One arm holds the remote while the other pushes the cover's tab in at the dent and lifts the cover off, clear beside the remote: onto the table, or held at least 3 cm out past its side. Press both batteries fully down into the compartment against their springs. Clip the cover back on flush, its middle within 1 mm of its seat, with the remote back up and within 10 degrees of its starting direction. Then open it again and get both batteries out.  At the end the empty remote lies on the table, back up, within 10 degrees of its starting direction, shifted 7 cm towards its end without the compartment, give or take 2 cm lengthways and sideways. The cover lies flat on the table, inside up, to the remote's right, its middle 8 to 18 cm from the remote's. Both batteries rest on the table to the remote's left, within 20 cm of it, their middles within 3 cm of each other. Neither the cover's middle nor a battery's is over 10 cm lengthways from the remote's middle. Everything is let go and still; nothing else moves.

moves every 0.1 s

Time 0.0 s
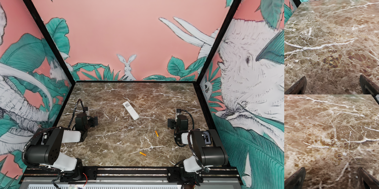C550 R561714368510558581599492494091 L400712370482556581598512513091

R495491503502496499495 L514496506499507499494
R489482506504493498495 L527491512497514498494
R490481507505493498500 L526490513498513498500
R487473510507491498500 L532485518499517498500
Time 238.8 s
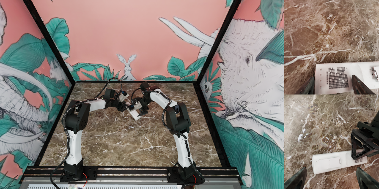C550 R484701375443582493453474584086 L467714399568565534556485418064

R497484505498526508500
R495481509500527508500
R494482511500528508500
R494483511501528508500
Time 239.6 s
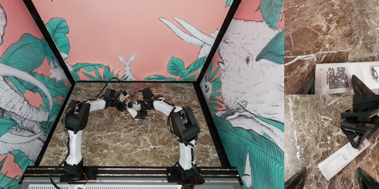C550 R483701373438578514501483599086 L467714399568565535556485418064

R497482516502530508500
R497482517502530508500
R498481518502530508500
R498480519503530508500
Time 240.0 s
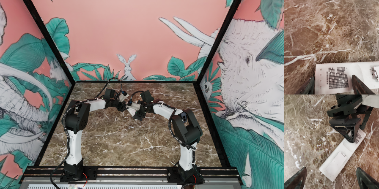C550 R483701374441577525526489596086 L467714399568565535556485418064

R498479519503530508500
R499479518503531508500
R499479518503531508500
R500479518503531509500
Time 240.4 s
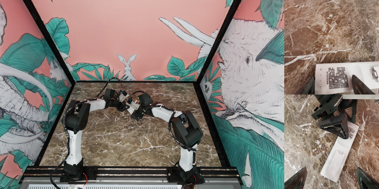C550 R483702376447577536549494587086 L467714399568565535556485418064

R501487518502531508500
R502495518500531506500
R502493516502524505500
R500497517502522504500
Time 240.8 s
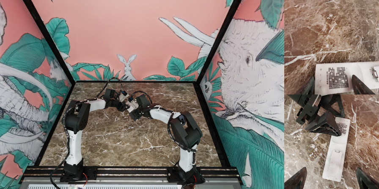C550 R483703377455578543568499573086 L467714399568565535556485418064

R499502518502520504500
R498503518502517503500
R497502516503513502500
R497496516505510502500
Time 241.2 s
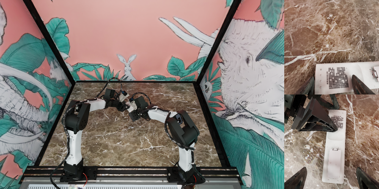C550 R484708377461581544577502564086 L467714399568565535556485418064

R497494514506508502500
R497495513505506502500
R497496513505505502500
R498496512505505502500
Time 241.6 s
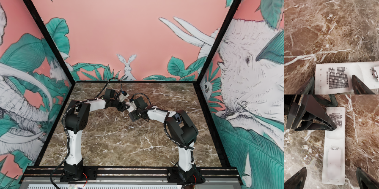C550 R484709377463582544578502562086 L467714399568565535556485418064

R498495511505504502500
R498493511506504502500
R498492511506504502500
R498493511506503502500
R498492511506503502500
R498493511506503502500
R498493511506503502500
R498493512506503502500
R498492512506503502500
R498492512506503502500
R498492512507503501500
R498493512507503501500
R498493512506503502500
R498492511506503502500
R497494511506503501495
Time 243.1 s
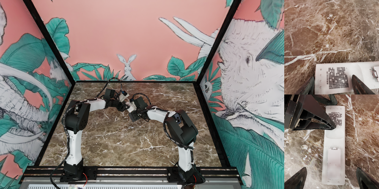C550 R484710377463582544579502561085 L467714399568565535556485418064

R497496512505503501495
R496496512505503501490
R496495512506503501490
R496494512506503501490
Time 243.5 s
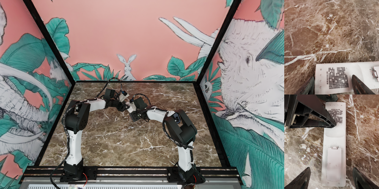C550 R484712377464583543579502561072 L467714399568565535556485418064

R496495512506503501490
R496497512505503501490
R497499511505503501490
R497499511505503501490
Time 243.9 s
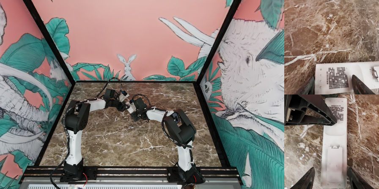C550 R484714377465584542579502561057 L467714399568565535556485418064

R497497512505503501490
R496495512505503501490
R496494512505503502490
R495494511505502502490
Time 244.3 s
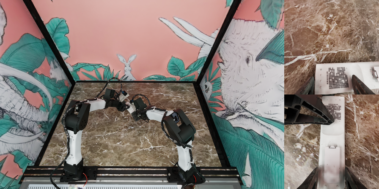C550 R485714378467584543580500560046 L467714399568565535556485418064

R494494510505502503492
R494494510505502503495
R494494510505502503495
R494494510505502503505
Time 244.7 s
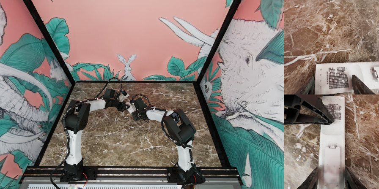C550 R485714378467584543580500560046 L467714399568565535556485418064

R494494510505502503500
R494494509505502503500
R495494509505502502500
R495494508504501502500 L501500498
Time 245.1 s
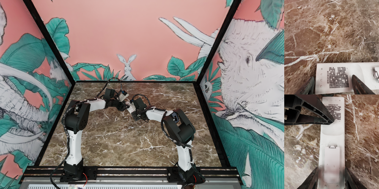C550 R485714378467584544580500559046 L467714400567565536557487419064

R496494507504501502500 L501500497
R496494506504501502500 L501501497
R496494506504501502500 L502500497
R496494506503501502500 L502500497
R496494506503500502500 L502501496
R496494506503500502500 L502501496
R496494506503500502500 L502501496
R496494506503500501500 L502500496
R496494506503500502500 L502500496
R496494506503500502500 L501501496
R497494506503500501500 L502501496
R497494506503500501500 L502501496
R497494506503500501514 L502500496
R497494506503500501509 L502501496
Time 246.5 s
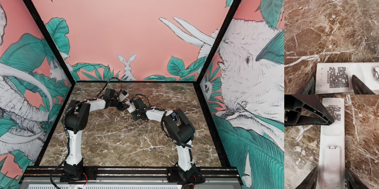C550 R484714379467583545581500559053 L467714400567565537557488419064

R497495505503500501500 L502501496
R499497502 L502501496
L502501496
R502500499 L502501496
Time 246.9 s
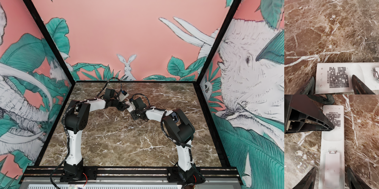C550 R483713380465581547581500559055 L467714400567565537557488419064

R502500498 L502501496
R501494499500501499500 L502500496
R499489501500502499500 L502500496
R500489501 L502501496
R502493499 L502501496
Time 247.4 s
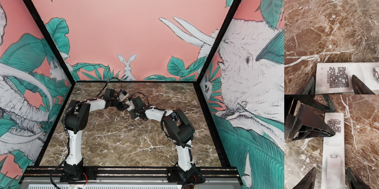C550 R481710382464580549581500559055 L467714400567565537557488419064

R506499496498502498500 L502501496
R507501495497502497500 L502500496
R506501495497501498500 L502500496
R506500495498501498500 L502501496
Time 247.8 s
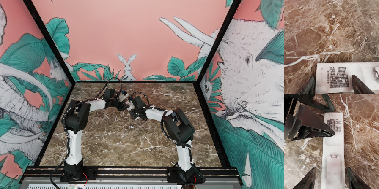C550 R481710382465580548581500559055 L467714400567565537557488419064

R505500496 L502501496
R505500496 L502500496
R506500496 L502501496
R506500496 L502501496
R506500496 L502501496
R505500496 L502500496
R506500496 L502500496
R505500496 L502500496
R505500496 L502500496
R505500496 L502501496
R505500498499501499495 L502501496
R505500499500501500495 L502500496
R505500499500501500490 L502500496
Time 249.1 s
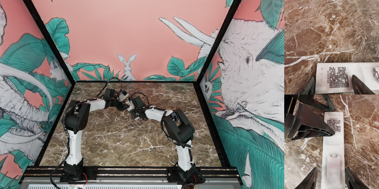C550 R481710381465580548581500559049 L467714400567565537557488419064

R505500499500501500490 L502501496
R505500499500501500490 L502501496
R505501499500501500495 L502501496
R504500498 L501501496
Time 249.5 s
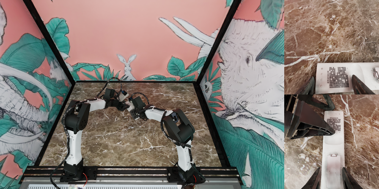C550 R482711381465581548581500559038 L467714400567565537557488419064

R503499499 L502500496
R502497500 L501501496
R502497500 L501501497
R502497499 L501501497
R502497499 L501501497
R502497499 L501501497
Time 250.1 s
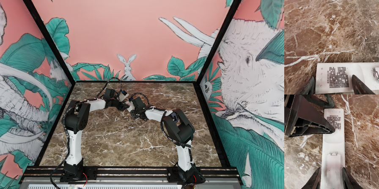C550 R482711381465581547581501559038 L467714400567565537557488419064

R501495500 L501501497
R501495500 L501501497
R501495500 L501500497
R501495501 L501500498
R501495501 L501500498
R501495500 L501500498
R501495500 L501500498
R501495500 L501500498
R501495501 L501500498
R501495500
R501495500
R501495500
R501496500
R502498500500501500500
R503500501
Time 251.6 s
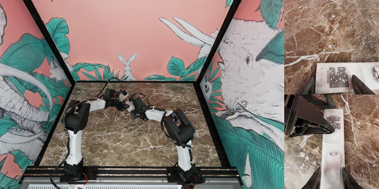C550 R482711381465581548581501558038 L467714400567565536557487419064

R502502501499501499500
R502505500
R502504500
R502504500
R502504500
R502504500
R502504500
R502504500
R502504500
R502504500
R501504500
R501504499
R500504499
R500504499
R500504499
R501505498
R501507498
R501507498
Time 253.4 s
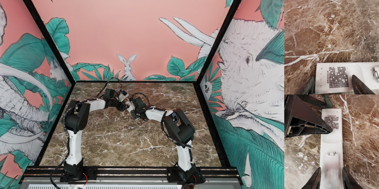C550 R483711381466581548582500558038 L467714400568564536556486419064

R500506498
R500505499
R500505499
R500505499
R499504499
R499504500
R499504500
R499504500
R499504500
R499504500
R499504500
R499503500
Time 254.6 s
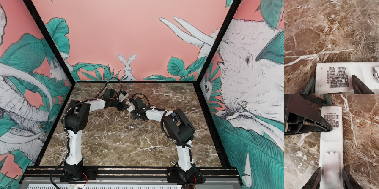C550 R483712380466581547582500558038 L467714400568564536556486419064

R499502500
hold
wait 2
R499499501500500500495
R499498501501500501495
